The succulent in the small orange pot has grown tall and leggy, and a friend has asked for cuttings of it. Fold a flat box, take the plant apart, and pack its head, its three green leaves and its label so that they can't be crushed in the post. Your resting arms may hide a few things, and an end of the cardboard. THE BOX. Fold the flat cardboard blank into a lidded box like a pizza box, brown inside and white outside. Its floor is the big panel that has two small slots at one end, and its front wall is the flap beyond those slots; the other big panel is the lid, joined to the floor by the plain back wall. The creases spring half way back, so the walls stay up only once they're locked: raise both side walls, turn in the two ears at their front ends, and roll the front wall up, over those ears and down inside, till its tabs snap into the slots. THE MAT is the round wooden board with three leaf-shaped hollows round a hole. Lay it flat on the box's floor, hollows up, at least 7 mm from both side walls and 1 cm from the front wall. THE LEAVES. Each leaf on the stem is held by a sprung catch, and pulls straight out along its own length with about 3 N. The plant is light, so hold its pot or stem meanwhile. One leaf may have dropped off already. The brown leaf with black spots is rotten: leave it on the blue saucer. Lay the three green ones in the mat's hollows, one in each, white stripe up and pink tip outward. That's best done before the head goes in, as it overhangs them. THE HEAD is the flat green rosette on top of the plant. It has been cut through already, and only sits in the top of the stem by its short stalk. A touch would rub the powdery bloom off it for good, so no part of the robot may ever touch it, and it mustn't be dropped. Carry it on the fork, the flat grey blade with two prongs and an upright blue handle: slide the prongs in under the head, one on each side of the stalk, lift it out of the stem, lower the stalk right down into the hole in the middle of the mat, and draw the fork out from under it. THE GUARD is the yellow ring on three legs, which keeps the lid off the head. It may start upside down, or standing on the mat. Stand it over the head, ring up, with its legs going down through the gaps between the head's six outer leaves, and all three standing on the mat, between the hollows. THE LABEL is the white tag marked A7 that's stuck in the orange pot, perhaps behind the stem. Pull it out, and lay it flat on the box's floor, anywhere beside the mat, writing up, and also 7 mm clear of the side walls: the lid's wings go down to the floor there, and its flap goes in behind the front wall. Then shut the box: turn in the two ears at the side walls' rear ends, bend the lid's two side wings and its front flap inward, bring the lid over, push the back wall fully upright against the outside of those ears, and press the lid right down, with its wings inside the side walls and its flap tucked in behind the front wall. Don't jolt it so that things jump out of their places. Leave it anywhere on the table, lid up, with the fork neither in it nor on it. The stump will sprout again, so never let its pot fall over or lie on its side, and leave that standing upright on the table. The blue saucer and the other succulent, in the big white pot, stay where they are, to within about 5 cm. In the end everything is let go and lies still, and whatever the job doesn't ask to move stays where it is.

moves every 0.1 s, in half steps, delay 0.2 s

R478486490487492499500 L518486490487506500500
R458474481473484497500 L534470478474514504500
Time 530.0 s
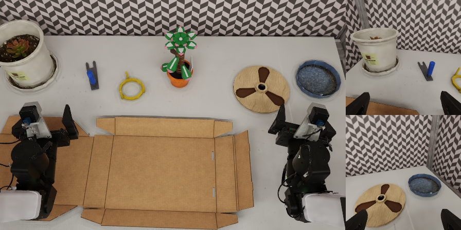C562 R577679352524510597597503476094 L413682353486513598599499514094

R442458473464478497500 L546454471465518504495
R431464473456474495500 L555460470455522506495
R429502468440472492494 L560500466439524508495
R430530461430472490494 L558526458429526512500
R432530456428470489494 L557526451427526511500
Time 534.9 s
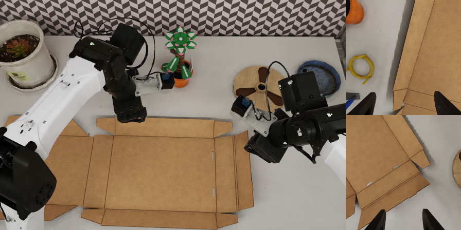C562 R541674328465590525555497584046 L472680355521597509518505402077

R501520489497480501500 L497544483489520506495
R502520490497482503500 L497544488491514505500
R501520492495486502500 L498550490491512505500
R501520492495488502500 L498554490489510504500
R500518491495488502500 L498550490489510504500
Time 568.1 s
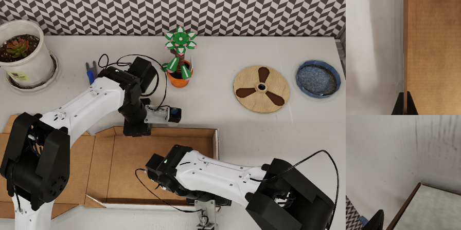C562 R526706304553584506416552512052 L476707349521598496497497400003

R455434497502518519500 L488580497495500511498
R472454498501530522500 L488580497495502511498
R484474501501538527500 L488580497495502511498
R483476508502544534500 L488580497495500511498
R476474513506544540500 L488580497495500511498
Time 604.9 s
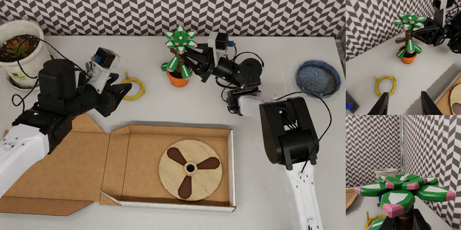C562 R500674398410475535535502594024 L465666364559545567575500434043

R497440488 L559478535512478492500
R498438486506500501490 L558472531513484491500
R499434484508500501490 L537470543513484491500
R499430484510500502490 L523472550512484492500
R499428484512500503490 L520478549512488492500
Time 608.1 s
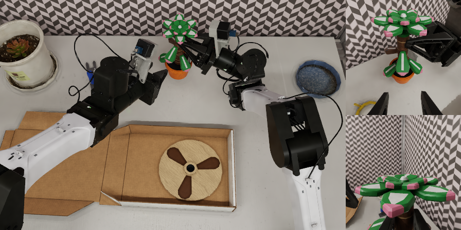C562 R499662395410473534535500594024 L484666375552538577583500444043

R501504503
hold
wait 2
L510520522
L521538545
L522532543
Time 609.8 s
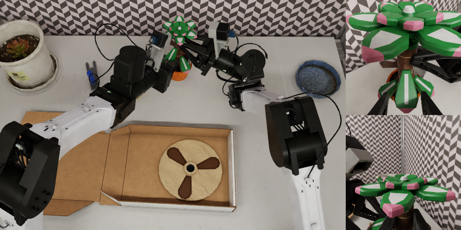C562 R499663396410474534535501594024 L491674388551539577583500444043

L501494503500500500486
L502496501500500500492
L502498501500500500492
L500498500502500501492
L493504490
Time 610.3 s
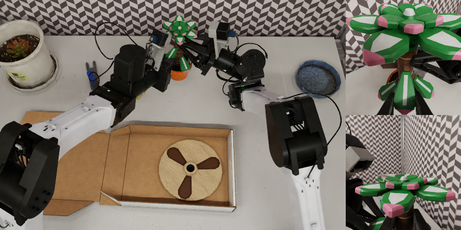C562 R499663396410474534535501594024 L491674388551539577583500444027

L487508481
L487508481
L481512474
L479510469
L479510464
R501496498 L485506471
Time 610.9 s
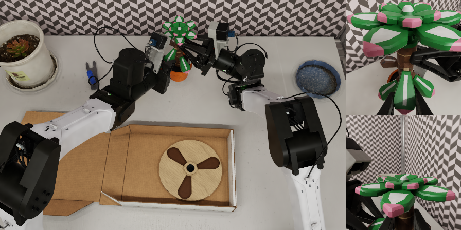C562 R499664396409475534535502594024 L491675387551537577583500445027

L487494476
L486480478
L485478475
L485476475505502498490
L486474478508502497490
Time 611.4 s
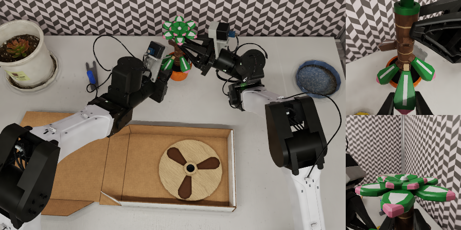C562 R499663396409474534535501594024 L489681383550541576583500445027

L490470484508502497490
L490470489508502497490
L493468492508502497490
L493470492506502496490
L493470492506502496490
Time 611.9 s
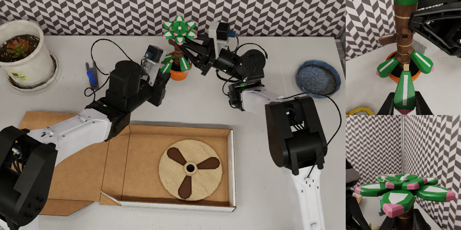C562 R499663396410474534535501594024 L488681382550542576583500445027

L493470490506502496490
L494472493506502496490
L498482495
L499496497
L499508497
L499510497
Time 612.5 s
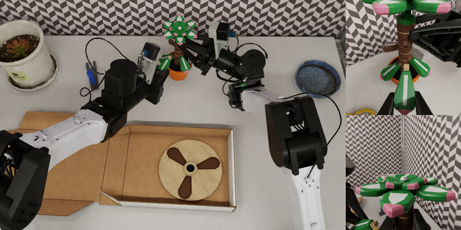C562 R499663396410474534535501594024 L487676381552538577583500444027

L500506500
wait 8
L484488477487500509490
L471472454474500519490
L467462437470510528490
L471450434473518530490
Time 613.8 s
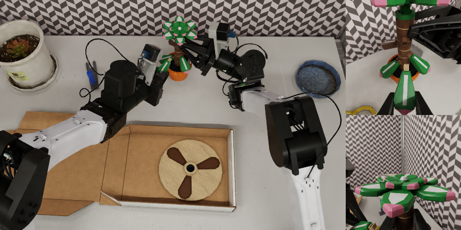C562 R499663396410474534535501594024 L486678379551542575583500444027

L483472437479530532490
L492510435477538536490
L501534435479544537490
L507532435482548534490
L511522441489550530490
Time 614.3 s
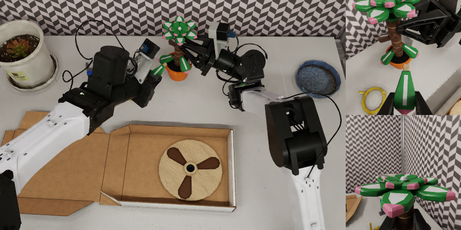C562 R499663396410474534535501594024 L482670370551558563574507433027

L513516447491552529490
L514518449492552527490
L516526450489554528490
L517538448489554528490
L517544444487554529490
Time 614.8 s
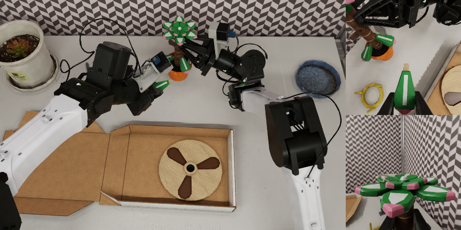C562 R499663396410474534535501594024 L484670362556569546550516415027

L516542441487554529490
L518536442487554529490
L522532437488556527490
L521534435488556527490
L518536431485556528490
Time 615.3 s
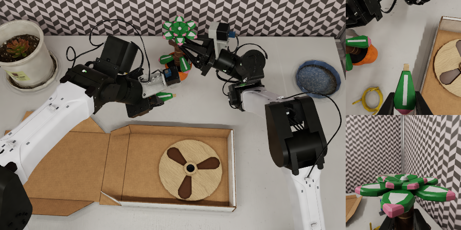C562 R499663396410474534535501594024 L486674357554579528521520404027

L515536432485554528490
L515536432485554528490
L512536431484554530490
L508534433485554533490
L504536434485554533490
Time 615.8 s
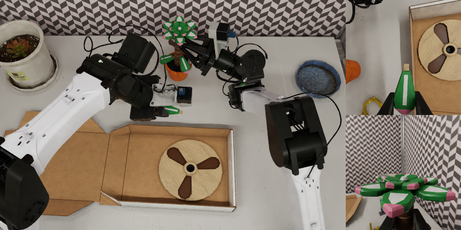C562 R499663396410474534535501594024 L490676350548587511487520403027

L499536434486552535490
L496538432486552535490
L496538432485552537490
L493538433485552537490
L491554437485548537490
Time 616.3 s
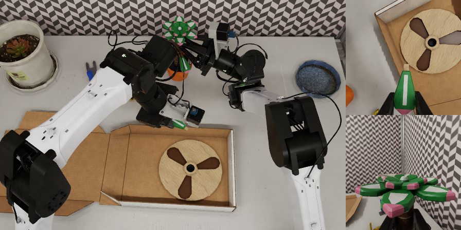C562 R499663396410474534535501594024 L495679343537593498455515412027

L487568437484544535490
L482562448484532530490
L481560460486520522490
L479560469487510518490
L480560471488506517490
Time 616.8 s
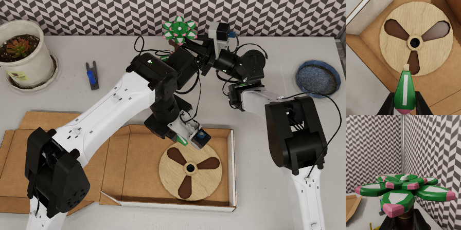C562 R499663396410474534535501594024 L497686337522597489433507426027

L487550476490504513490
L491540481491504509490
L492536479491502509490
L490538478491502509490
L489536475489502510490
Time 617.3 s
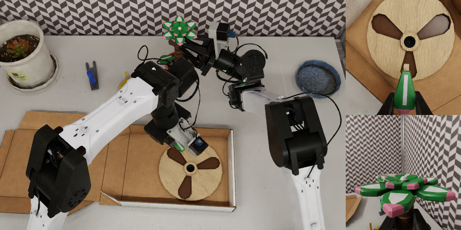C562 R499663396410474534535501594024 L496693336519597487431504428027

L488534477489502510490
L488528477491502509490
L487528475489502510490
L486524474489502510490
L489516475489502510490
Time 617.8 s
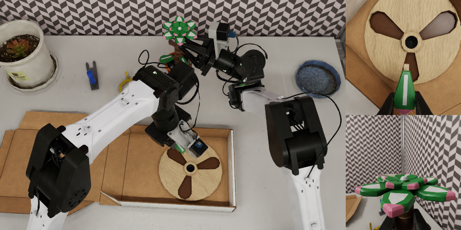C562 R499663396410474534535501594024 L496696336519597488431505428027

L487516475489502510490
L487516475489502510490
L487514475489502510490
L488514477491502509490
L492512483492502507490
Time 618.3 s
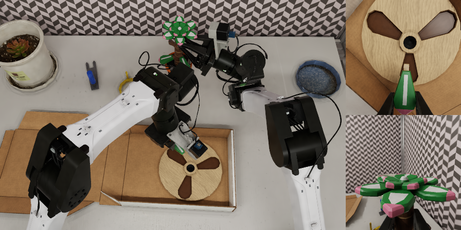C562 R499663396410474534535501594024 L496697335518597487430504428027

L493508490496500505490
L496504498
hold
hold
hold
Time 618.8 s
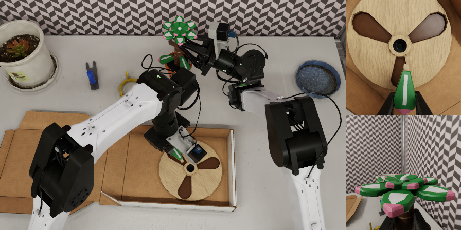C562 R499663396410474534535501594024 L494699332514597483430498429027

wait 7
L503506503501498498490
L504514506503496499490
L506518507503494497490
L507518508503494497490
L508516510504492495490
L509514513504492495490
L508514510504492495490
L508506510504494495490
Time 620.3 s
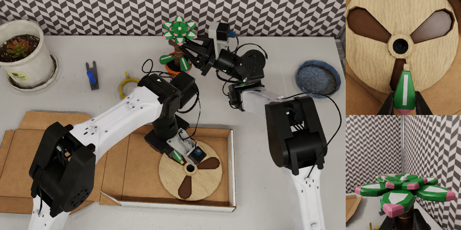C562 R499663396410474534535501594024 L494703332515597483431498428027

L507502508503496497490
L507496508
L506496505
L506496507
L506496507
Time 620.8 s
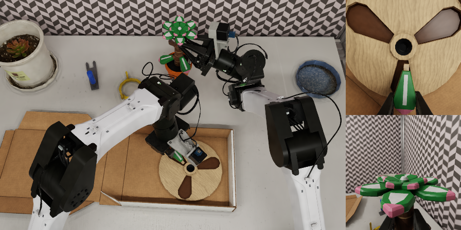C562 R499663396410474534535501594024 L495705333516598484432499426027

L504496506
L505496504
L503496503
L503496503
L501496503
L501496503
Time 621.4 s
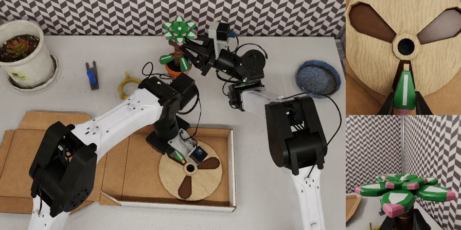C562 R499663396410474534535501594024 L495704333516598485433500426027

L501496503
L502496501
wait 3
L500506500
L499514502
L499522502
L496530498
L496530494
L495526491
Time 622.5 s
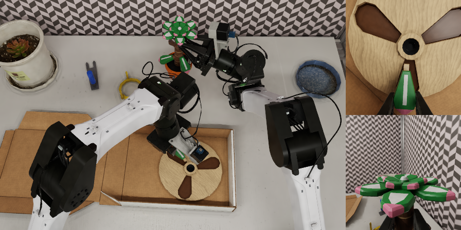C562 R499663396410474534535501594024 L496705335518598487433502426027

L494520493
L493520492
L491520491495500502514
L493518490495500502514
L496514494497500501511
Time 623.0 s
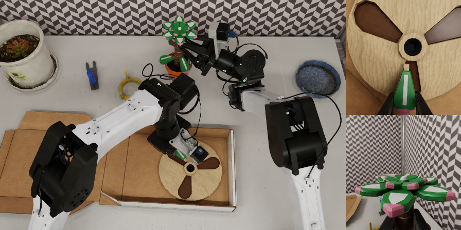C562 R499663396410474534535501594024 L496706335518598487433503426028

L499508497
L498506499
L500502500
L500478500
L500454500
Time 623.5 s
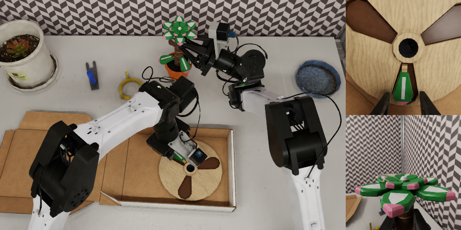C562 R499663396410474534535501594024 L496708334517598486433501426040

L500422500
L500398500
L498378495
L492366490
L490400484
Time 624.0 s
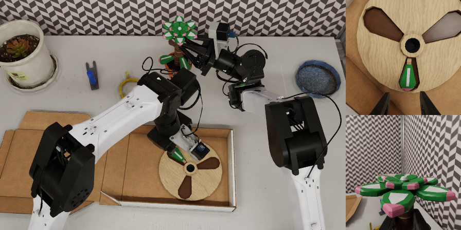C562 R499663396410474534535501594024 L497699335518598488433503426040

L484446477491500505500
L480492471487500509500
L486498478490500507500
L492496488494500504500
L497494492
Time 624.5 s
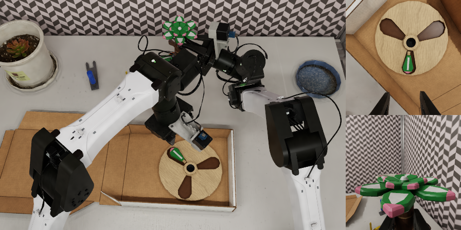C562 R499663396410474534535501594024 L496685335518598488433503426040

L498494495
L502492496
L503494499
L504494500
L504496502
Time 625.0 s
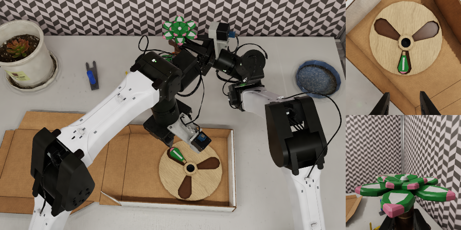C562 R499663396410474534535501594024 L495685334516598485433500426040

hold
hold
hold
R500500500500492500490 L493500521496492485500
R500500500500486500490 L480498544492484474500
R498500499500478500490 L471498564491478463500
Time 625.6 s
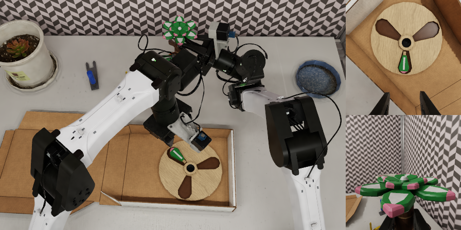C562 R499663396410474534535501594024 L496684334517597485433501425040

R496508498498474499490 L466492575490474458500
R498526499495472498490 L475488570490478454500
R500542500491470496490 L485482566492480450500
R498542499491470496490 L491486564492482450500
R497538497491470496490 L489492563489482451500
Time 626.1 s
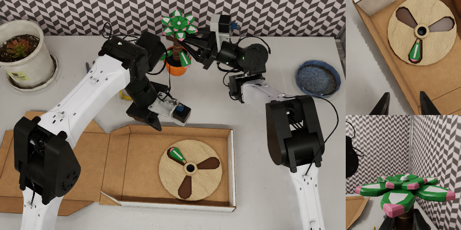C562 R498658395407472522524498597024 L487684347539591483449506414040

R497534497491478496490 L487498567489480451500
R499532497490486498490 L486494569490480449500
R500534500490492498490 L487484573493478448500
R500534504490496498490 L484480574493478448500
R501534507492498499490 L486478575493476448500
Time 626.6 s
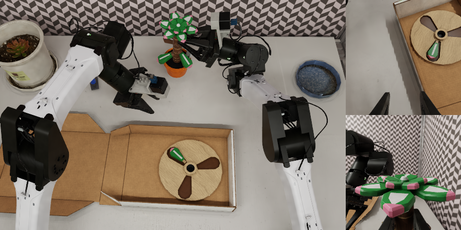C562 R498659394404473509511497599024 L481684359564575485467509406040

R500536509490498498490 L484478574492476450500
R500532509492500499490 L481476575492476450500
R501522507494500499490 L480476577492476450500
R500508504 L478476578493474448505
L478474578493474448505
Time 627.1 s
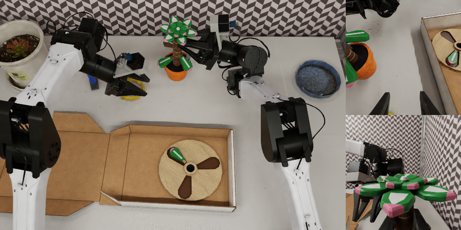C562 R498663395404474509509500600024 L476684373584554493486508401040

R499496502 L478476573494476451500
L480480568494480455500
L482482558495484463500
L499488546500490471500
L510494535503494479500
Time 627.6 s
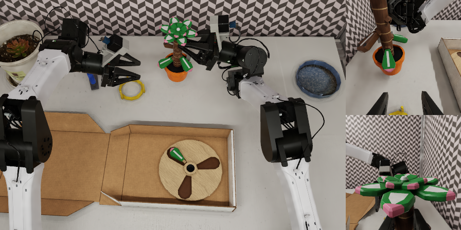C562 R498663395404474509509501600024 L470682385595530506506501400044

L519498526505496485500
L517502521505496489500
L519506517504498491500
L521502516506498492500
L525504513506500492500
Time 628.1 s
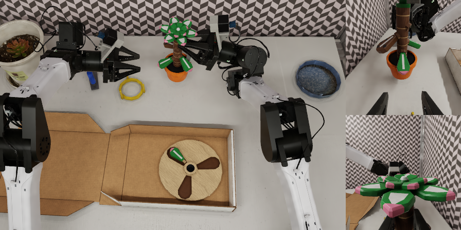C562 R498663395404474509509501600024 L470682391597521511512497401044

L522508510505500494500
L516506507506500496500
L510504502506500496500
L506504501505500498500
L506504501507500499500
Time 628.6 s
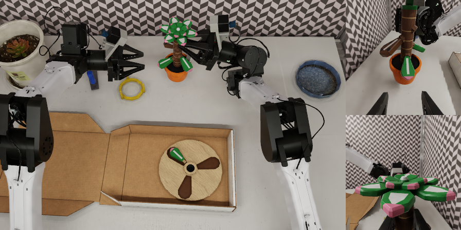C562 R498663395404474509509501600024 L473683393598517513513496401044

L506500501507502499500
L506500501507502499500
L504502500
L503504499
L501506498
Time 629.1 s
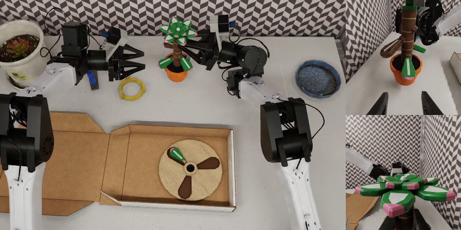C562 R498663395404474509509501600024 L473683394598516513513498401044

L501506498
L500504500
hold
hold
hold
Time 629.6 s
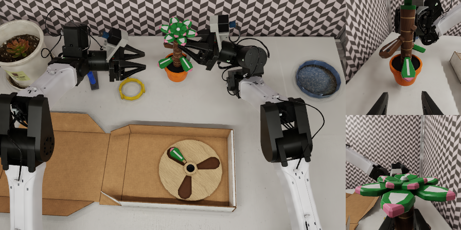C562 R498663395404474509509501600024 L474683393598516513513499401044

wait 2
L526510496500494500500
L552520493499488502500
L565520497499486502500
L566492510506486501500
L550464529513486500500
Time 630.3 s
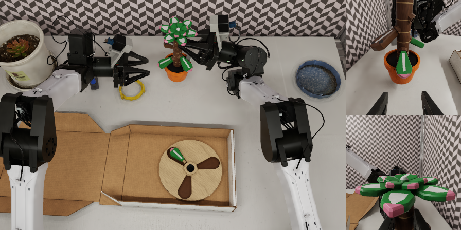C562 R498663395404474509509501600024 L478689390598517512513494401044

L534468535513486500500
L517474530511488501500
L510476526509490500500
L506478520509492500500
L502480521508492501500
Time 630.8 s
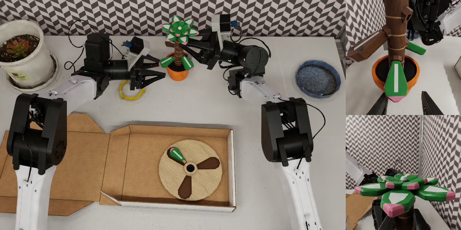C562 R499663396404474510510501599024 L487689391597517515516495401044

L500480520508492501474
L500482520508492501474
L500482513507496499485
L502482505505500498493
L502482505505500498493
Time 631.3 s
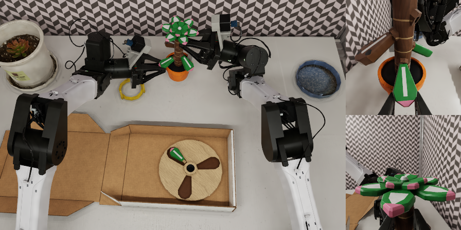C562 R499663396404474510509501600024 L487689393597518518519496402025

L502484505505500498494
L490490502505500498504
R498504499 L478496499
R498504499 L469502497
R498504499 L464506492
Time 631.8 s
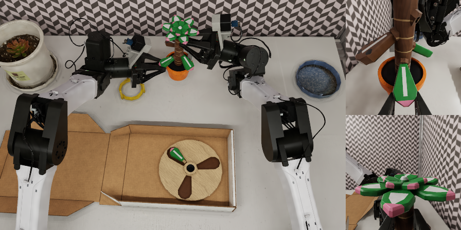C562 R499663396404473510510501599024 L487689393597518518519496402025

R498504499 L460508491
R500504500 L463508490
R504502500 L463508490
R504502500 L460510491
R505502498 L458512490
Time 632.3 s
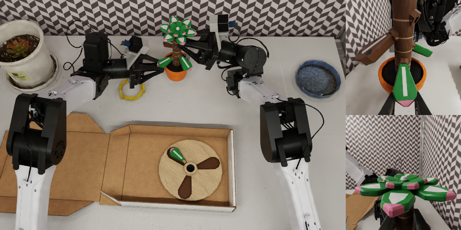C562 R497663395404474509509501600024 L486689393597516518519498402025

R504502500 L455512488
R504500500 L458510490
R504502500 L465506491
L475504488
L482504485
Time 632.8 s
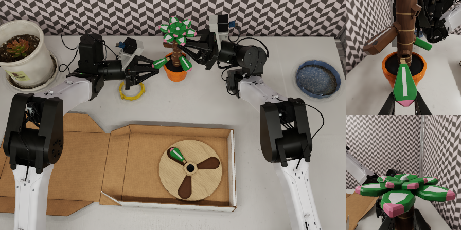C562 R498663395404474509509501600024 L482690393597516519519499402025

R497498497 L485504484
R497498497 L485504484
R497498497 L485504484
R499496497 L486500487
R499496497 L487490494
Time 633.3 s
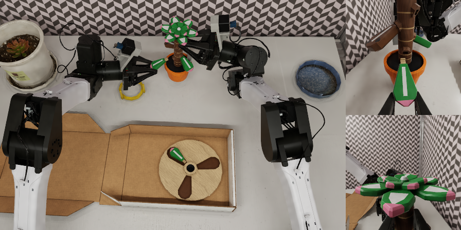C562 R498664396404474510510501600024 L481691392597516519519499402025

R500496500 L493486497
R500496500 L499488497
R500496500 L503496499
R500496500 L503506497
R500496500 L503508499
